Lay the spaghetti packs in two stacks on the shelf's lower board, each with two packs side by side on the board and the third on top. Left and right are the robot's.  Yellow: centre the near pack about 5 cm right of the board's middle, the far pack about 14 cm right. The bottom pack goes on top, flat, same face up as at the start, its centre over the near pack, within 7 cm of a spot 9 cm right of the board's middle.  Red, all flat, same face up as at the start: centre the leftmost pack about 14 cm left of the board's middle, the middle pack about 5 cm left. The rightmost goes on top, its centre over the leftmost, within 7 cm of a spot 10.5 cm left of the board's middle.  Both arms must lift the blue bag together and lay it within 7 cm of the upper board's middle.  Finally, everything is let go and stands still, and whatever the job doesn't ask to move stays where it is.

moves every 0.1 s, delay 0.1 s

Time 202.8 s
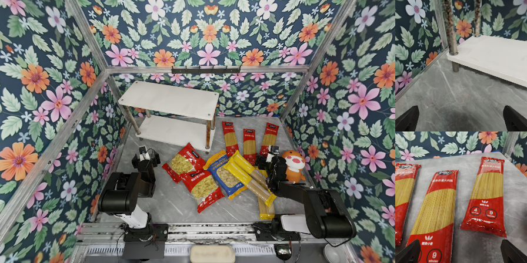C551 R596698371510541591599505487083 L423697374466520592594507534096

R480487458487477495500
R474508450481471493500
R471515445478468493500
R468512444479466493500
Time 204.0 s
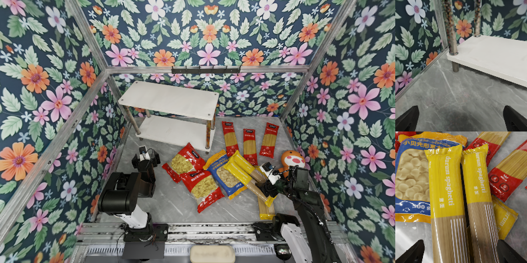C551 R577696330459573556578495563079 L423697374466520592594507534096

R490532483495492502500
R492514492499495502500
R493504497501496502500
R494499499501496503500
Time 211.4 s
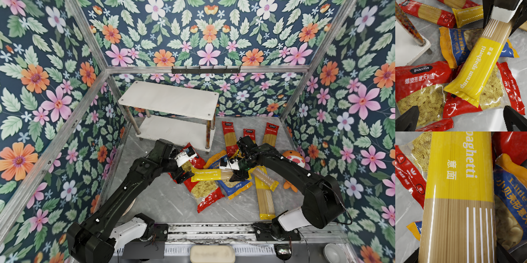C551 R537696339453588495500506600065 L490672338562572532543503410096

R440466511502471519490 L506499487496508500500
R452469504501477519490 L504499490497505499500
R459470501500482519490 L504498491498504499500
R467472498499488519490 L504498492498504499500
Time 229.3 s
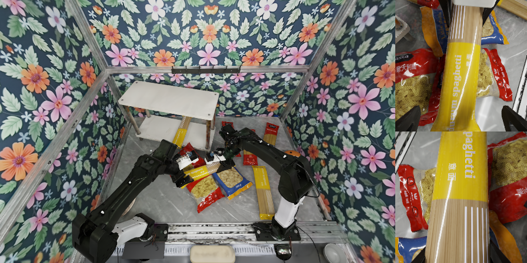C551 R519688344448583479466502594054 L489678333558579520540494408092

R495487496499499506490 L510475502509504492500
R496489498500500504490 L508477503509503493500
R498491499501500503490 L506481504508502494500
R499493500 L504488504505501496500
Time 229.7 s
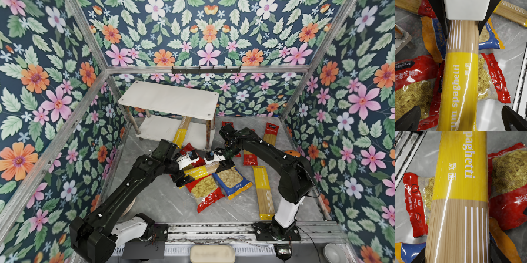C551 R518686343444580478466502594054 L491673333563575522537497407092

R500496500 L502495503502501498500
L501500502
hold
R500502501 L499502501
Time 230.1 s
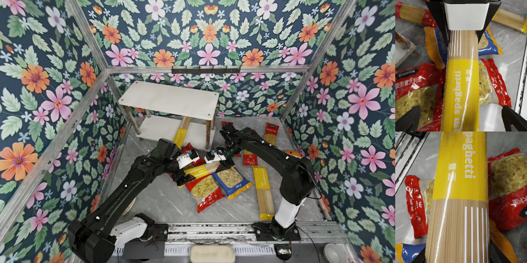C551 R517685343443579478465501594054 L492671334565573523535499406092

R500502501 L499502501
R500502501 L499502501
R500502501 L499503500
R500502501 L500502500
R500502501
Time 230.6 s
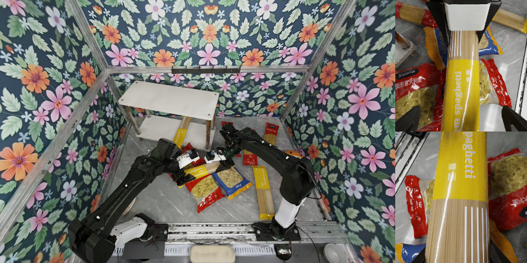C551 R517685343443579478465501594054 L492672334565573523535499406092

R500502501
R500502501
R500502501
R501502501
L504506501
L508512503500502501500
L512521504500503501500
L514530505500503501500
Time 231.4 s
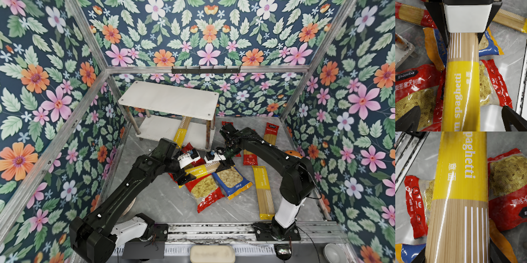C551 R517685343443579478465501594054 L493673334565573522534498406092

L512536503
L510536504501502500500
L506530505
L504526505
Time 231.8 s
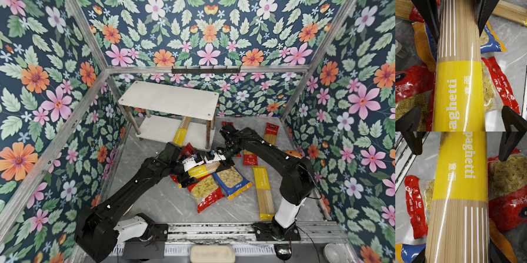C551 R517685343443579478465501594054 L497683335565574519531497405092

L502515503
L502507502
L501500501501499500460
L500497500501499500460
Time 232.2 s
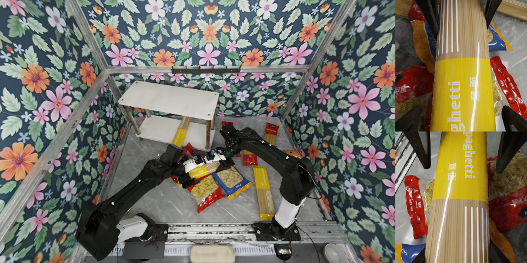C551 R517685343443579478465501594054 L497686336566573520531498405076

L500497499500499501460
L500497500501499501460
L500498500501499501460
L500498501501499501460
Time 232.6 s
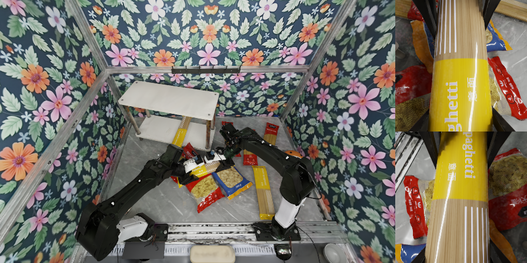C551 R517685343443579479466501594054 L497686335566573519530498405058

L500498500
L500498500
L500498500
L499498500
L499498500
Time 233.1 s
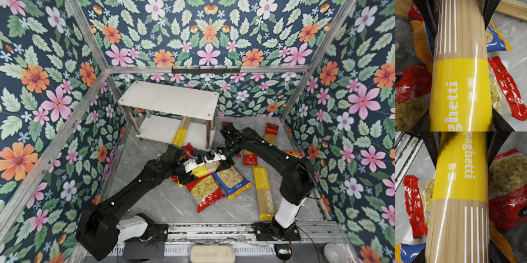C551 R517685344443579479466500594054 L498686336565573520531498405058

L499498500
hold
hold
hold
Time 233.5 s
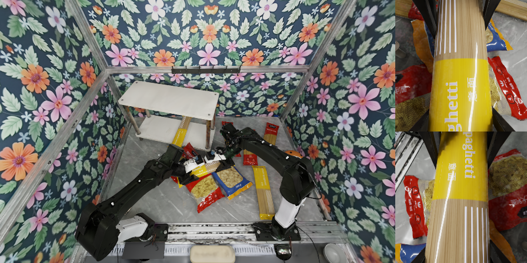C551 R517685343442579479465500594054 L497686335565574520531499405058

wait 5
R501501500500501499540
R501501500500500499540
R501501500500500499534 L501498501
L506493504502502496490
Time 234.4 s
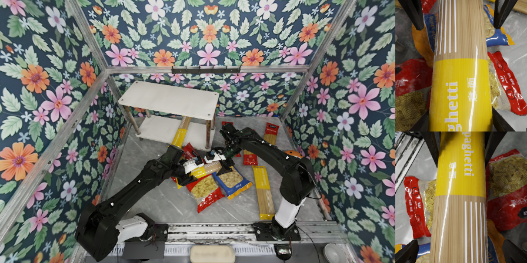C551 R517684343442579479466500594093 L495688334561577519533497406058

L508491505503502494490
L508491505503502494490
L509491504503503494490
R504492502 L508492503503503495490
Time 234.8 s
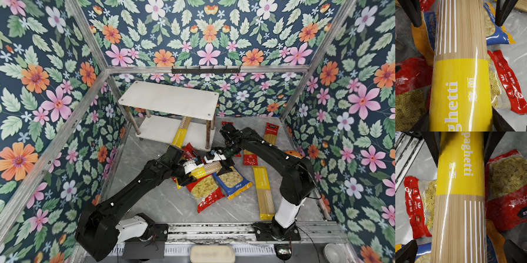C551 R517684344442579479466500594094 L496688335562576520532498405058

R508482503 L507494501502502496490
R517471508500504499500 L504496501
R527466511500509499500 L502498500
R535481515498518498500 L497500499499496500490
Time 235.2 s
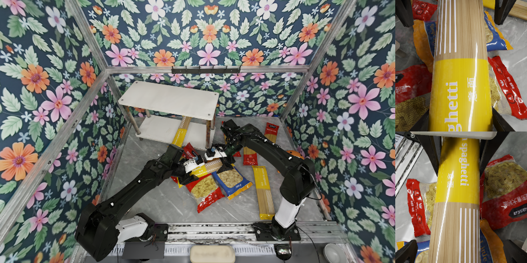C551 R518678345441579481467498594094 L497686335565573520531499405058

R538494517498525499500 L493500497499492500490
R536506518498530499500 L486500496499485500490
R534513523499533498500 L479500495500478501490
R533515530501535498500 L473502495500470502490
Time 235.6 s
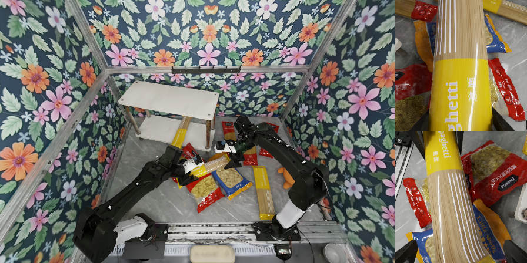C551 R529675349439579492489502599094 L496685334565572523536497407058

R533514534502537498500 L469503496500465503490
R534513536503538499500 L465504499500460503490
R534511537504538499500 L461504502499457504490
R535511538504538499500 L458506502499454504490
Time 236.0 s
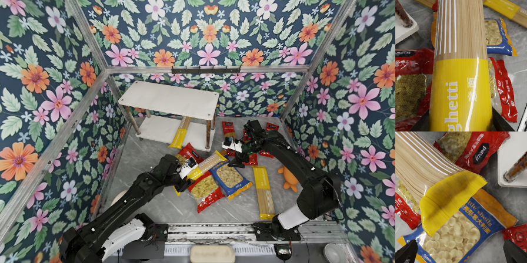C551 R541681357442580513528505596094 L490683329557571541561497421058

R536511538505538498500 L455508502498453505490
R537511539505539498500 L451509502499451506490
R538510538505539498500 L448508503500450507490
R539509539506540499500 L459509529502456507490
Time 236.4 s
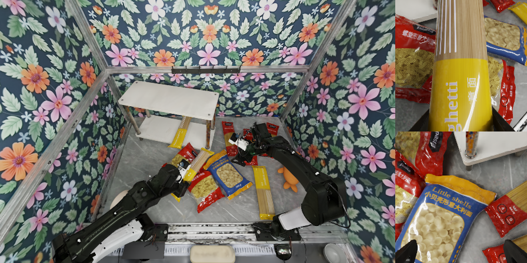C551 R549685364450581529555505583094 L484683326544573553581493442058

R540508539506540498500 L471508555503463507490
R541507539506540498500 L486506579506472507490
R542506539507540498500 L501499591509481505490
R544508538506540498500 L514491594512489503490
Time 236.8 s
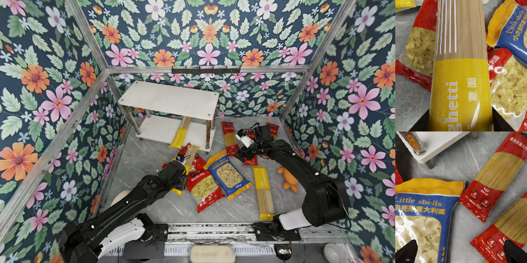C551 R559689372464582544581503559094 L479691337523580555594495467058

R545512537505541498500 L520482595515494500490
R545514537504541498500 L523483596515496500490
R545516536504541498500 L520489594514496501490
R545519535505540497500 L516498590511496503490
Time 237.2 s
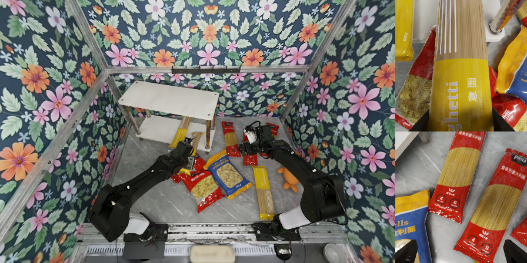C551 R569692379483583553596502527094 L488693363522579557595494470058

R544519535506539497500 L513503586510496504490
R536526530507531497500 L509503577509495504490
R529533526508524497500 L505502568509495504490
R521529520508516497500 L500497552509495504490
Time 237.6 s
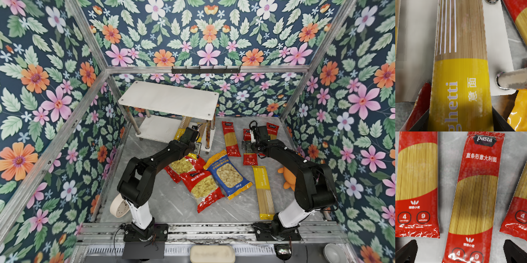C551 R579703386502584554600501495094 L496700389524578558595494470058

R517526515507511497500 L497494541509495504490
R514513513507508497500 L493490527508494505490
R513504513508507497500 L491489519508494505490
R513500511507506497500 L489488515507494505490
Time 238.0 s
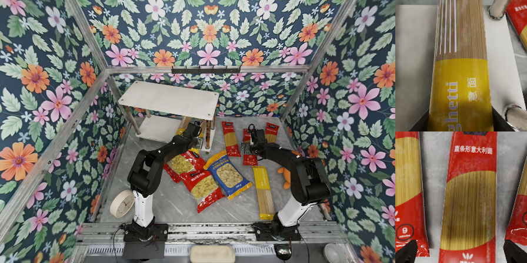C551 R580709387505584555599501490094 L498702396524577559595494469058

R512502508505505497500 L489488513507494505490
R512503506504505497500 L489488513507493505490
R512503506504505497500 L488488513507493505490
R511503505503504497500 L488489513507493505490
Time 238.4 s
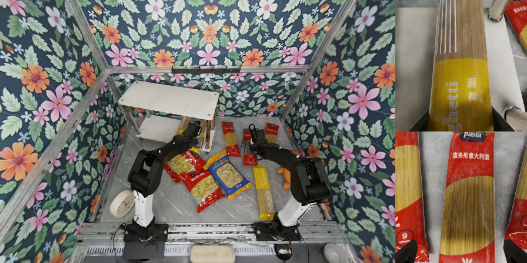C551 R581709388507582557599500488094 L499701396525576560595494468058

R507501505503503498500 L489492511506494505490
R503499503 L490495508504495504490
R501499502 L492497505503496503490
L494499503502497502490
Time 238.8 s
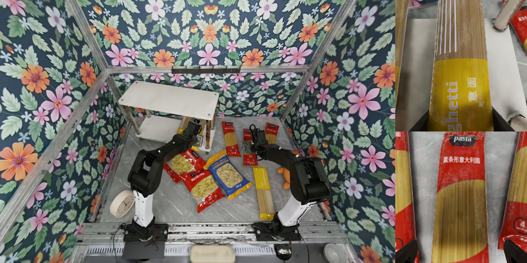C551 R583709390510580559599499484094 L497699399521574564596498472058

L496500502
L498500500
hold
hold
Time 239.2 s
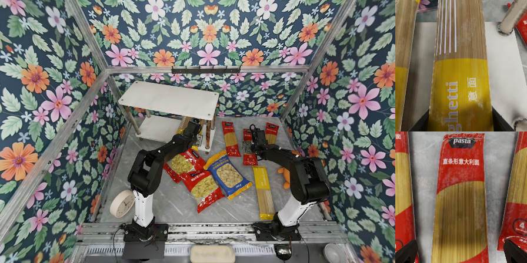C551 R583709390511580559599499484094 L496698400518573566596500474058

hold
L500501499
hold
R499508500 L500506502
R500515500499501500500 L502511505
R500522501 L503518508
R500524502500502500500 L504523511
R500522503 L504523510
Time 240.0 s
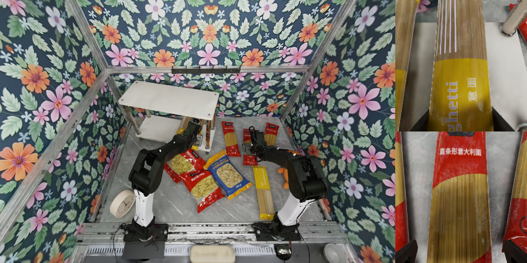C551 R584715389511581557599498484094 L496701401518573566597500474058

R500520505503502500500 L504517511
R500517505503501500500 L504509508
R500514506503501500500 L503509505
R500508504 L502510501
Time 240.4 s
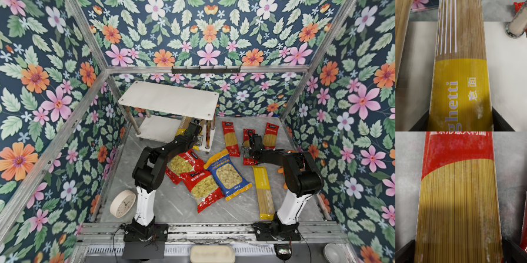C551 R584722390511580558598499482094 L497704404518572567597500474058

R500508500 L501510499497501501490
R500507496498500499460 L501511499497501501522
R501506495498500500460 L501510499497501501522
R501506495497500500460 L501510498497501501520
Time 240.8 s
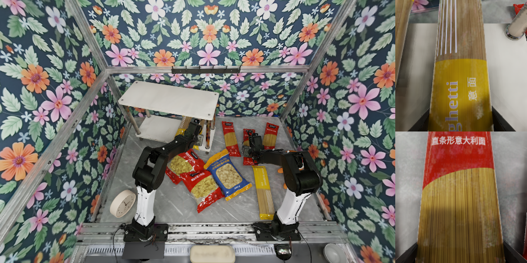C551 R584722391512579560598500482077 L498701407520568570597498474077

R501506495497500499460 L497522490492501503500
R499506495497499499460 L493532483489501505500
R500506495497499499460 L493532483488501505500
R501506495 L493528483489501505500
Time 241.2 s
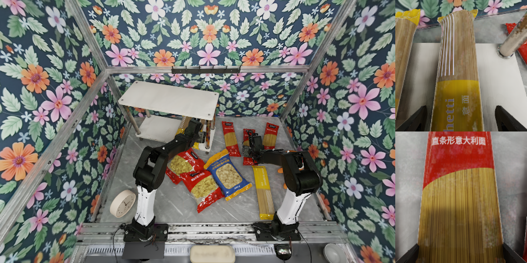C551 R584722391512579560598500482076 L499700408520567571597498474078

R500506495 L494522485491501504500
R500506495 L496515489494501503500
R500506495 L498508493496501501500
R501506495 L499505495
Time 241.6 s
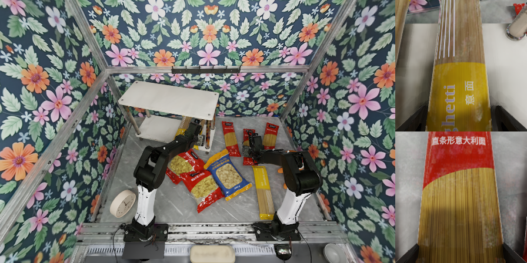C551 R584722391512579560598500482076 L497705406519572567596500474078

R501506495 L499504496
R501505495 L499503497
R501505495 L498502498
R500505495 L498502498
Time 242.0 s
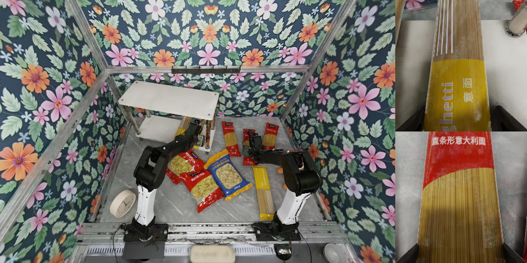C551 R584722391512579560598500482076 L498705405519573566596499473078

R501505495 L499502498
R501505495 L499502498
R501505495 L498502498
R500505495 L498502498
R500505495 L498502498
R501505495 L499502498
R501494495 L498492496
R501483495 L497483493
R501461496 L495472485
R501438497 L494461479
R497417493501495501490 L492452468503499499500
R493401492505490502490 L493442461506499497500
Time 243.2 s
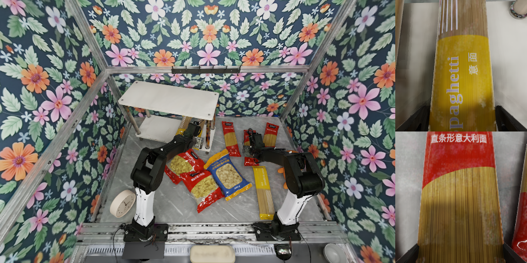C551 R585717386513585550598495483076 L493704396516579560596501473078

R485408490511480504490 L492432457509499496500
R478416492517472506490 L495425456510499496500
R475427494521467507490 L494429452510499496500
R472437492522464508490 L490437447508499497500
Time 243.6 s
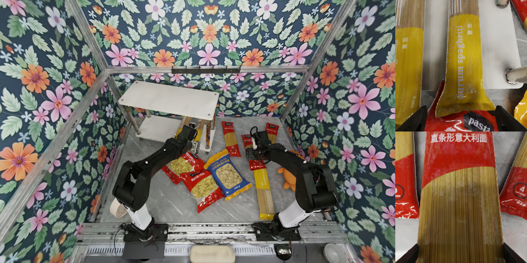C551 R582707372501591542600497505076 L489688380517577561596500472078

R470442492522462508490 L492453446506506497516
R468442494524461509490 L496464449505513498516
R467441493524459510490 L504473457505522497510
R465442492524459511490 L512478463505529497500
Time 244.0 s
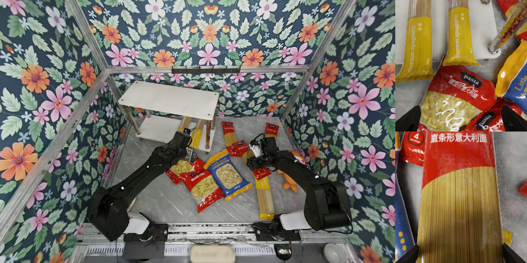C551 R577706360485592537594502534076 L484679363521577560594500467092

R465442491524459512490 L517479467506534496500
R464444489524458512490 L518478468506536496500
R460446483522455514490 L518477467507537495500
R453448477520452516490 L518476466507538495500
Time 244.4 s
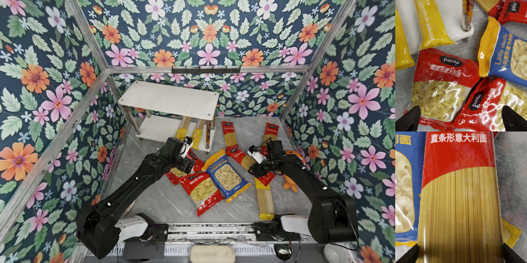C551 R573702349468590529576505565076 L486678349540578548578498438092

R453451477519453516490 L518477466507538495500
R454452480519455515490 L518478467507537495500
R444451489519456516490 L517480471507532494500
R435448498518457517490 L515479475507528494500
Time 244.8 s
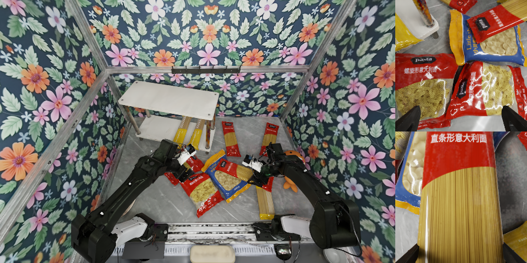C551 R566701337456589513547511587076 L488677339553578533557496418092

R420447513517459519490 L513478483507522494500
R411449521515461519490 L512479488507517494500
R407451525513463520490 L511478496508512494500
R407451524511465520490 L510477501508508494500
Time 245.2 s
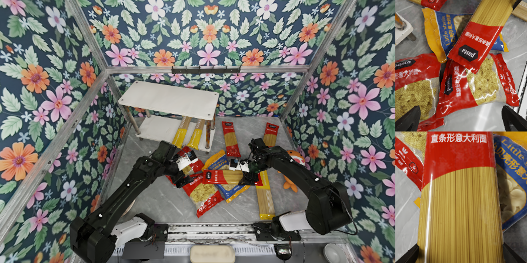C551 R547697336452588494507511599076 L489678333559578521541494409092

R417451521509470520490 L510477504508505494500
R426452516508474520490 L509476506508504493500
R442453509506481520490 L510476507509503493500
R454455504504486519490 L510476507509503493500
